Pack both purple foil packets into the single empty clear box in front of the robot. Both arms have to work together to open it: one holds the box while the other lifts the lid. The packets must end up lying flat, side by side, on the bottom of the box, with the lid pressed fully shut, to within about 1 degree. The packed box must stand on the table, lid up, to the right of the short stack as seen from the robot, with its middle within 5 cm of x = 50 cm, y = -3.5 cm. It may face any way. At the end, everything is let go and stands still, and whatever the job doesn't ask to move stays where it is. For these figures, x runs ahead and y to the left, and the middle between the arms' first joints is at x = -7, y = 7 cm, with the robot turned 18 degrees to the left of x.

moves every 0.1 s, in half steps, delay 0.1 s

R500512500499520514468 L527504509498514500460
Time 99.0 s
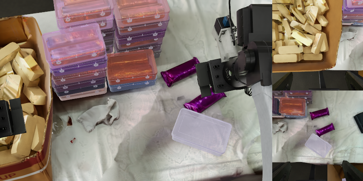C558 R547654357491587548598498522092 L428657330492589546597498522092

R500524500499542528468 L554508518498528502460
R496536497500562543485 L600520533496552501460
R495538493503574551500 L630532543493568503460
R494542489503580558500 L649540550493578503460
R494548489503582562500 L655546554493582503478
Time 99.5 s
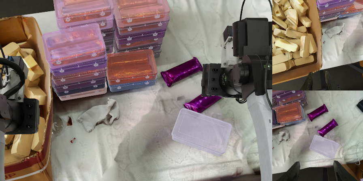C558 R547664358490585552598518491061 L449660337506590544599499488004

R494558489502582565500 L659552552494582501500
R494564487504582568500 L661556551496582499500
R492570486504582568500 L662562547496578497500
R493574484503582570500 L661564542496576497500
R493580484505580570500 L657568540496570497500
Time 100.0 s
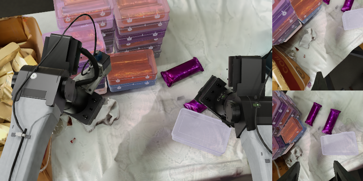C558 R546680356488578562569551449061 L481673348526591532579499439000

R491586484505578570500 L655564541499568496500
R490586480504572568500 L652558545503564493500
R490586478502568565500 L650552548506562491500
R492586476500564563500 L646556544506560489500
R491586474498560563500 L646562544506560489500
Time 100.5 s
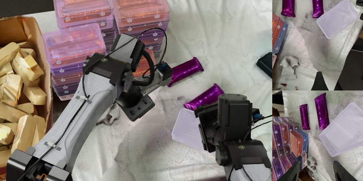C558 R544697353487570570523571434061 L508689356535592517551496414000

R491574474498552557500 L643570541507560487500
R492562476499546551500 L643574541509560485500
R497538485501536539500 L631572537509556485500
R500524492501526529500 L624568532507554485500
R500508498503516517500 L603552525507544485500
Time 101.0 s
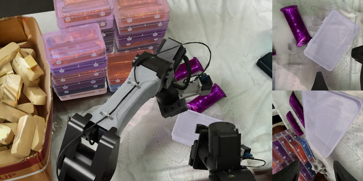C558 R542712348486566574480571433061 L536709367543590503515496401000

R500500502502510511500 L586540516507538487500
R499494504503506505500 L560520507504528489500
R499494504504504503500 L546506505504520489500
R499494504 L531498498502514490500
R499494504 L523494496501510492500
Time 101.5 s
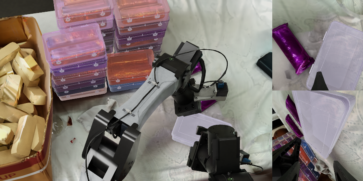C558 R542713348486565574476571433061 L545716370546589499501499400000

R500496502 L520494493499508494500
L520496493499506494500
L520496493499506494500
L520498493499504494500
L517498495499504496500
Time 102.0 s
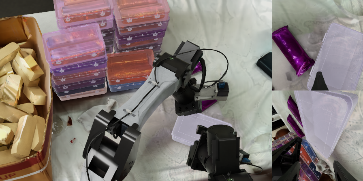C558 R542712348487564575475571435061 L546716369547588498499499400000

L511498498
L504498499
hold
hold
hold
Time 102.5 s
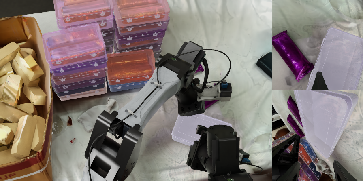C558 R542712348487564575475571435061 L548716369549587497497499400000

R502512498 L498504500500502500500
R504522499500502500500 L500506498
R505536497 L502510498
R504540499 L503514496
R506542499 L505516495
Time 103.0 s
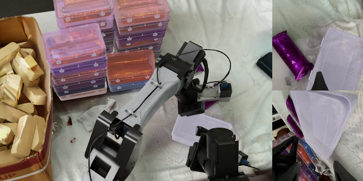C558 R542715348486563577474573436061 L548716369549587497497499400000

R506540499494502499500 L503520493
R506530501 L502524490
R506524503 L502524490
R507516505 L502520490
R509514506 L501518492
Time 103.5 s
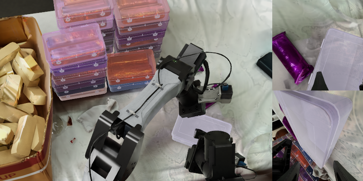C558 R542721350487563576474572436061 L549718369549587497496499400000

R509510508 L501516492
R507508507 L500516492
R505506507 L500518492
R504502509 L500516492
R504498509 L501512494
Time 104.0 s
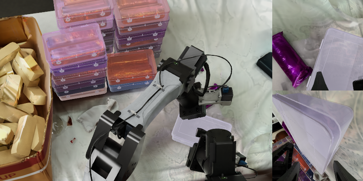C558 R544723351488564576473571435061 L550719368549587497495500400000

R504496511 L500512492
R502492513 L499512494
R502492513 L497512493
R502488513 L497514495
R502486513 L497520495
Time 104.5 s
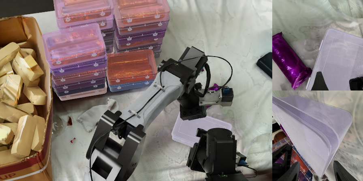C558 R544724351488565575473570434061 L550720368549587497495499400000

R502480513 L497516495
R501474514 L497512495
R499468514 L495512493
R499464516 L493512495
R501464516506498501500 L493512493
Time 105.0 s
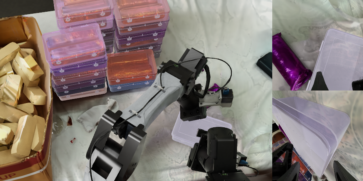C558 R545723351488567573474569433061 L550721368550586497495500400000

R501466516506498501500 L493512493
R499468514 L493512495
R499468514 L493512495497498506500
R499468514506498499500 L493510495
R499468514506498499500 L493508495
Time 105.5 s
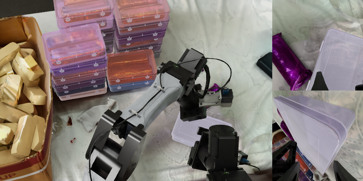C558 R545721351488567573474569433061 L550721368551586498495500400000

R501468514 L496504497
R499468514 L496500497
R501466514 L496496497
R501466514 L496490497
R501468516506500501500 L477466506
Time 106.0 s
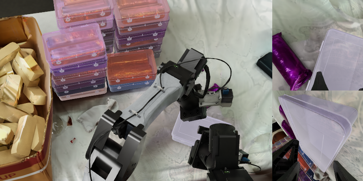C558 R545720351487567573474569432061 L550721368550586497496499400000

R501470516506500501500 L458442517
R501472516506500499500 L436426539506500499500
R501472516506500501500 L425408565514502490500
R501476514 L442416569519502487500
R500482510 L465438555519502487500
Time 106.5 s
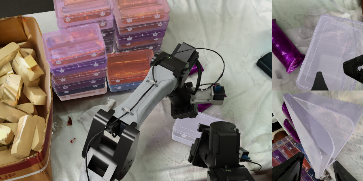C558 R545718352487566574474570433061 L540716367544589491497491400000

R499492504 L496452532516506489500
R500496502 L511454518514508488500
L513454519514506488500
L513454519514506488500
L510460514512504490500
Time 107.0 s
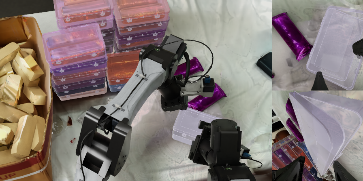C558 R545716353487565575473571434061 L536713371546589494497495400000

L506468509508502491500
L505476507505502495500
L503476507505500495500
L501482504
L496496499
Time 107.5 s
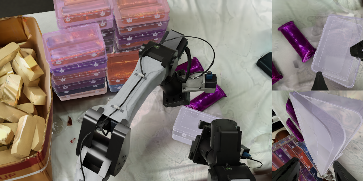C558 R545716353487565575474571434061 L538710372549587496495498400000

L496496499
L496498499
hold
L498504498
L498506498
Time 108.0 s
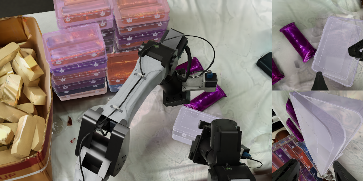C558 R545716353487565575474571434061 L538709372549587497495499400000

L498506498
L498506498
L498504500
hold
hold
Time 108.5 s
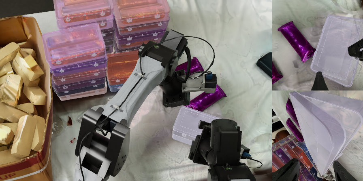C558 R545716353487565575474571434061 L537710372549587496495498400000

R503488505504500499500 L475490503500486500500
R504478509507500497500 L448480505500474500500
R506454513522500490500 L401458506498452502500
R505434515540498483500 L367440514500434502500
R510422522549500479500 L345432514499426504500
R514432523547502476500 L340434507495424505500
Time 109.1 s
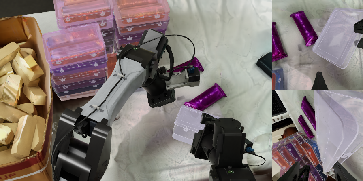C558 R546702358490547588477585452061 L520700372550586511522500402000

R519464528522502482500 L344442495493426505500
R522482535505502487500 L346450487493426505500
R525488551495500493500 L348450475493428505500
R526470568 L349448468493428505500
R523476573 L352448456493430507500
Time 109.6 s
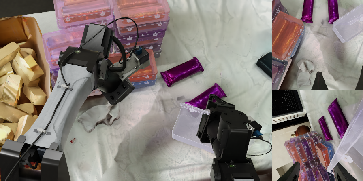C558 R551694367496539592483590460061 L489685368539586531563499423000

R521488571502494498500 L353452446491432506500
R518504566500494498500 L357454438491434506500
R517510562502494498500 L360456433491436504500
R507510538 L363456425493440505500
R501508516 L366456420493442505500
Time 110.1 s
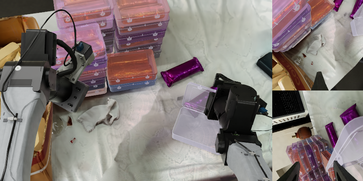C558 R556695380495540592484590460061 L463672356525587542588499452000

R488498486 L379462420493448505500
R482494468 L390464424493452505500
R478494453 L412470439495462503500
R478508445 L426470451497470504500
R480514457473494491500 L448474472499480504500
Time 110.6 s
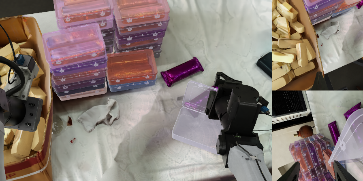C558 R555690377494536593485592463061 L440663338509589545599498484000

R487506473451488479500 L464480485499488504500
R502462513447478468500 L478488496499494504500
R511422549452468461500 L484492501
R521438573449458460500 L487494502
R529456585446450463500 L489494502
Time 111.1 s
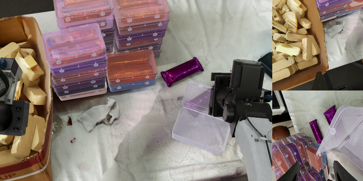C558 R554687376491576564505565424061 L437661336507589546599498490000

R535486594447442468500 L489494502
R536508598450436472500 L489494502
R530542587451432481500 L489498502
R526566576450430486500 L491502502
R515596548454442493500 L493506503
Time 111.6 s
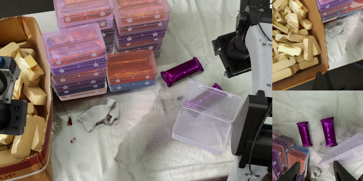C558 R561689393487597518543522412061 L437660335506588547599499490000

R509616528464454497500 L495506505
R501608506472470499500 L497506504
R500592500480480500500 L498504502
R500564500486488499500
R501550496490494500500
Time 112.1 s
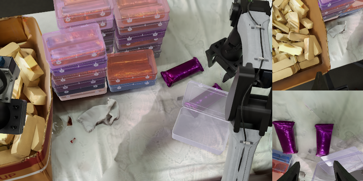C558 R562707396484599498559508420061 L436661336505589545600499490000

R500536498492496499500
R499528496494498499500
R499526496494498499500
R499526494492500499500
R499526494492500499500
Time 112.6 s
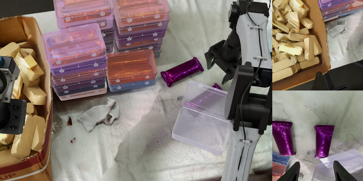C558 R562709396484599497561508421061 L436661336505589545600499490000

R499526494492500499500
R499524494494500499500
R499516496
R497510493
R499506494
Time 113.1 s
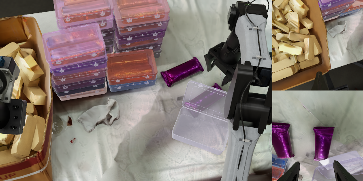C558 R562711396484599495561506421061 L436661336505589545600499490000

R499506496
hold
hold
hold
R505524495492502500500
R508548489486504501500
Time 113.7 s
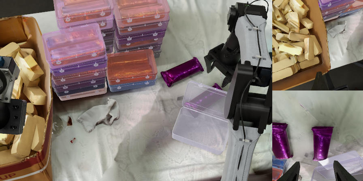C558 R562712396484599494561505421061 L436661336505589545600499490000

R507568487484504501500
R505572485486506501500
R502562488492506500500
R500552490496506499500
R498540491
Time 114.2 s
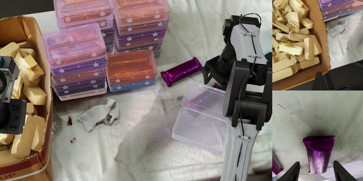C558 R562726394484598486560499420061 L436661336505589545600499490000

R496532491
R497516495
R498504498
R500498500500502500495
R500498500502502500495
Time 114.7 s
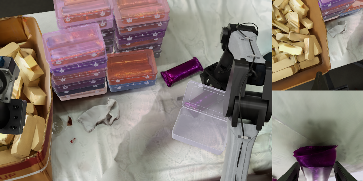C558 R562731392483598485559498420059 L436661336505589545600499490000

R500498500500502500490
R500498500500502500490
R500498498500502500490
R502498498500500500490
R500500498500500500490
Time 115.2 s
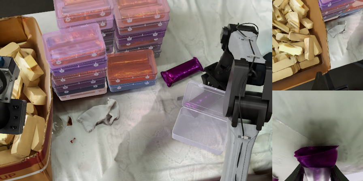C558 R562731393483597486559499419042 L436661336505589545600499490000

R500500498500498498490
R503492505500520498495
R508482512498542500495
R509470518500564500495
R513456529502578498505
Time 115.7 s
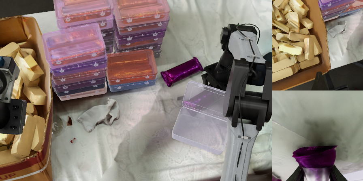C558 R561731392481597486547496412042 L436661336505589545600499490000

R514436533504588499500
R515414537507594497500
R520370536517580497500
R521328530523564496500
R527300517531544496500
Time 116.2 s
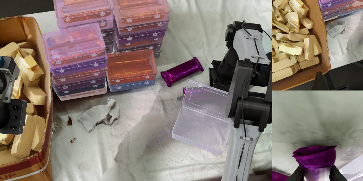C558 R564722393480598490500489401042 L436661336505589545600499490000

R533294506536530494500
R535308478538520495500
R534320462538516493500
R511368419543518490500
R490420380543520490500
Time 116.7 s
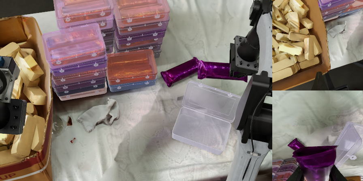C558 R570690386486598512484510402042 L436661336505589545600499490000

R465464361542524492500
R454482363542526494500
R447530394537524497500
R443572422531520498500
R446600453520514502500
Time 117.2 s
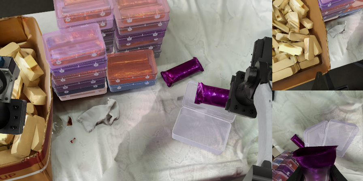C558 R563691362496592540474538411042 L436661336505589545600499490000

R453608467511514504500
R466580487509512504500
R472558495507508503500
R483528503508506501500
R489510506508504501500
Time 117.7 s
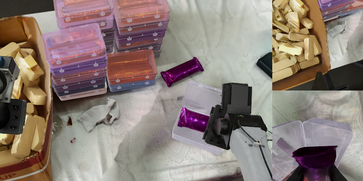C558 R554714355498589546468542415042 L436661336505589545600499490000

R494494509508502500500
R496486511508500500500
R496482511508498500500
R495482513508498501500
R493482513508498501500
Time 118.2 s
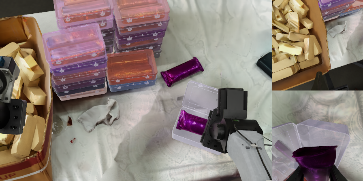C558 R554716355499589546466543416042 L436661336505589545600499490000

R493482513508498501500
R494482511506498501500
R496486509
R498488510
R499488508
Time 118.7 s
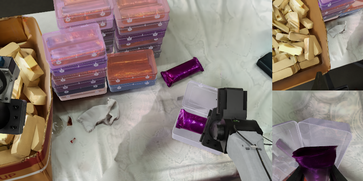C558 R553715355499588547466544417042 L436661336505589545600499490000

R499488508
R499488508
R499490508
R499494506
hold
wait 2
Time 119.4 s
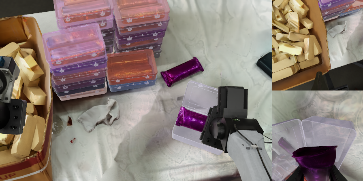C558 R553713356498587549467545417042 L436661336505589545600499490000

hold
R509522504
R517544509
R517566507
R516586491488500500500
R511582484486498499500
R511570486486498499500
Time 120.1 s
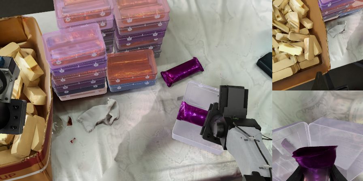C558 R555718363498585553466550420042 L436661336505589545600499490000

R512556488488500500500
R512550488488500500500
R509540483490500498500
R510536479488500498500
R510534478489500496514
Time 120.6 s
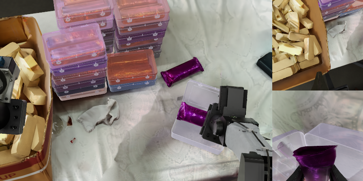C558 R556723365496585553466548419042 L436661336505589545600499490000

R510534478489500496507
R510530478491500496500
R510526479493500497500
R506500471493502497500
R503474462491502496500
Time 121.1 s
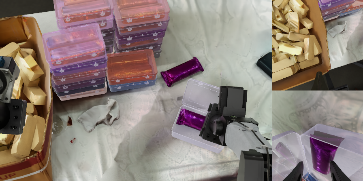C558 R556724365496586551467547418049 L436661336505589545600499490000

R485432463493498493513
R468392484502496490513
R423396518501482476506
R387422538493472462500
R377464560481466452500
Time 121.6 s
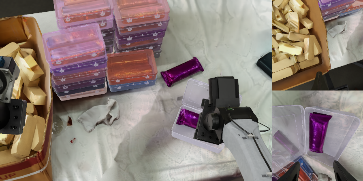C558 R545709359497590544480543412061 L436661336505589545600499490000

R388488577478468445500
R420496613482470446500
R442496638485470450500
R481500657485466452500
R504506664480458454500
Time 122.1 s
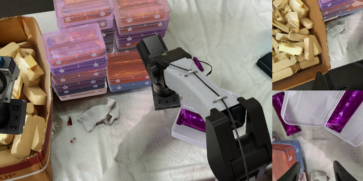C558 R521706384516594528517526405061 L436661336505589545600499490000

R531520648476454455500
R555530639477456459500
R568534606480462464500
R564532583483468470500
R549524552486476477500
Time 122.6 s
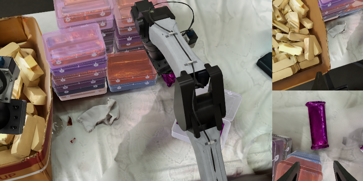C558 R526710410530593521543506410061 L436661336505589545600499490000

R538520536491482482500
R528518515492490486500
R523516506494494489500
R520516502496498491500
R520516500496500491500
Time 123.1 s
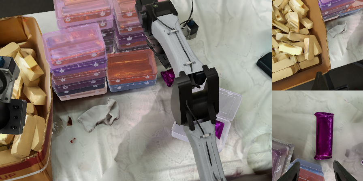C558 R528710414532592521550502414061 L436661336505589545600499490000

R521518498494502491500
R521518498494502491500
R516516501495502493500
R512514500
R504504501
